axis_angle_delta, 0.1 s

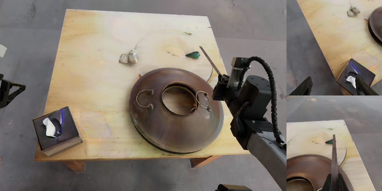R 376 -336 181, 93 -7 -37, -8 -100 -1, 11. L 305 290 250, 62 -33 -71, -47 -88 0, 69. Camera 3 -1 704, 50 -10 -86, -5 -99 9

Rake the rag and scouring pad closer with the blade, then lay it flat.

right position: -0.1 0.1 0.4; rotation: -0.61 -0.14 0.78 1.0; gripper: 0.0
left position: 0.0 0.0 0.0; rotation: 0.76 0.30 0.57 0.1; gripper: 7.0
